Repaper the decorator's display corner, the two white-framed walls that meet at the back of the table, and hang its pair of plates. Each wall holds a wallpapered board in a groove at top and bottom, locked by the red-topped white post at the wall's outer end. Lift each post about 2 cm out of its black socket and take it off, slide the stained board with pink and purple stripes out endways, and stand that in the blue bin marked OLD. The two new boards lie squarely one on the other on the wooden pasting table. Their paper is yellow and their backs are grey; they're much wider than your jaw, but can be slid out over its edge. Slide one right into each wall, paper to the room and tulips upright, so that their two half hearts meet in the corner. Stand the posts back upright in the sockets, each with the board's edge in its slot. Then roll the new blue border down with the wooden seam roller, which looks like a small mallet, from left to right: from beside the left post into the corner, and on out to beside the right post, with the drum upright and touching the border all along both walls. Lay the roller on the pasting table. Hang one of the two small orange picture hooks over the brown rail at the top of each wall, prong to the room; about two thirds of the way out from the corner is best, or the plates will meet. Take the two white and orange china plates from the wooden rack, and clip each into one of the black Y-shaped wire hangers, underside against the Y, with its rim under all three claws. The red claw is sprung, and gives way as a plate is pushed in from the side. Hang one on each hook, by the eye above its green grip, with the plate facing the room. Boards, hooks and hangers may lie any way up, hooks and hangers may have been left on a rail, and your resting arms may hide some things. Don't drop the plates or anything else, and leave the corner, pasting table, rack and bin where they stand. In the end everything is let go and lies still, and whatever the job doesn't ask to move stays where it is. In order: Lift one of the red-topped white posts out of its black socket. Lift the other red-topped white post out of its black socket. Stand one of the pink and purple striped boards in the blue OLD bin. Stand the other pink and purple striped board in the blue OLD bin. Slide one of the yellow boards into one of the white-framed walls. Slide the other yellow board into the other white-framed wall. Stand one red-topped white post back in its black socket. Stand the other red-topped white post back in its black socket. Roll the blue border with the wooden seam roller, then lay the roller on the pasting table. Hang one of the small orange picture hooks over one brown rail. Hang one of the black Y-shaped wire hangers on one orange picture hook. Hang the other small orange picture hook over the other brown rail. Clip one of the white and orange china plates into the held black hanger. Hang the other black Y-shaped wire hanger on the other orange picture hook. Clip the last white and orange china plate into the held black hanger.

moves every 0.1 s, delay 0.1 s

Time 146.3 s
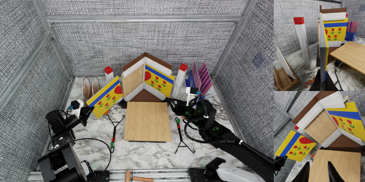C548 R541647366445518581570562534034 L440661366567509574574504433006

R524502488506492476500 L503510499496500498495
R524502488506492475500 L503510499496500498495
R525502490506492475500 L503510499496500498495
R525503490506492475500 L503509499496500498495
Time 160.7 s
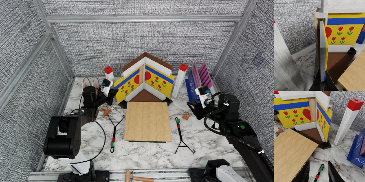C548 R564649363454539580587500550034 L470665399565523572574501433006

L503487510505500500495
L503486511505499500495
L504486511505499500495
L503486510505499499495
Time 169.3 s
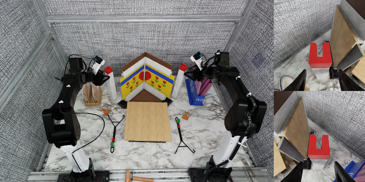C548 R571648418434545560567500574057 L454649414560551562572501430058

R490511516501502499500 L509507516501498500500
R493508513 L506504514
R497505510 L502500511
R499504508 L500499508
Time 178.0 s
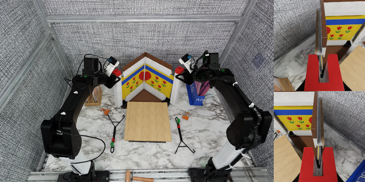C548 R554642404437552558568500573032 L473642401556557560573500432032

R497500507501501500490 L503493511503498499490
R497505508 L503494512503498499490
R497510508 L504497512504499498490
R497512509499500501490 L506499513504499498490
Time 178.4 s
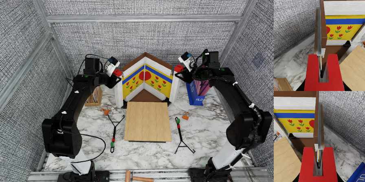C548 R553640405437550560568498573032 L474643402556557560573499432032

R500500500500500500490 L500500500500500500490
R500500500
hold
hold
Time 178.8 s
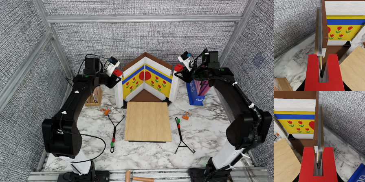C548 R552639405437549561568497573032 L473643402556557560574498433032

R503502493 L499496496
R505502487499499499490 L497493491
R508506483497498499490 L494495488500502500490
R511511481495498499490 L492497485501503501490
R511518484494498500490 L490496485502503501490
R513523488493498500490 L486493487503502501490
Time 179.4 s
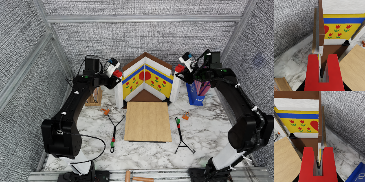C548 R553637402437549561568496573032 L474644400557558559573498431032

R512520493494499500490 L486492492502500501490
R509513496496499500490 L488492494
R504509498497499501490 L494493497
R500508500497499501490 L497493499501499500490
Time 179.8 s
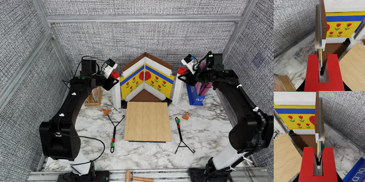C548 R557641401438552560569498573032 L470644399557558559572500431032

R498508502 L500492502
R496507505 L501491504
R496507507498500501490 L501491507
R495507509 L502491509
R493510510498499501490 L504492510
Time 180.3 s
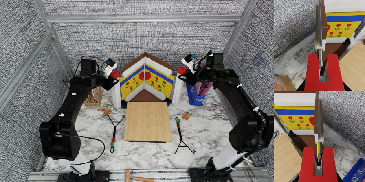C548 R557640401438551560569498573032 L470643399557557559572500431032

R493510511 L504495510
R496510511 L502495508
R498509509 L499495507
R499508507 L497494507501497500490
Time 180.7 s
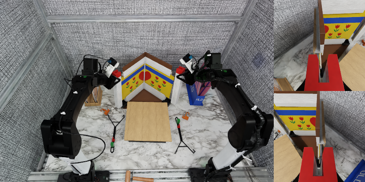C548 R555640402437551559568499573032 L473643400558557558571500430032

R499508507 L496494507502497501490
R499508507 L496494507502497501490
R499507506 L496494507502497501490
R499505504 L496494506501497500490
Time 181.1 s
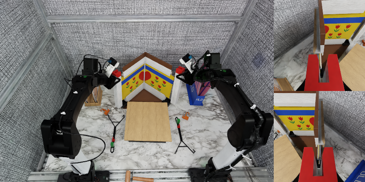C548 R555642403437551559568499573032 L472643401557557559572500430032

R500501501 L497496504
R500499500 L498499502
hold
hold
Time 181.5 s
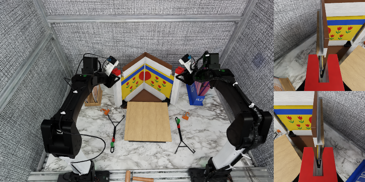C548 R554643404437552558568500573032 L472642402556556560573501432032

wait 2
R500499500 L500500501
R499499501 L501500501
R497499503 L502500503
R496500504 L503499505
R495501506 L503497507502500500490
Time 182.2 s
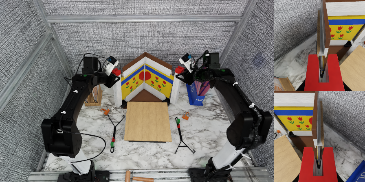C548 R554641404437551559568499573032 L472642402556557560573500432032

R495502508500501500490 L504496507
R496502508 L505496506503500500490
R496505507501501501490 L505498506503500499490
R496506506 L504501506
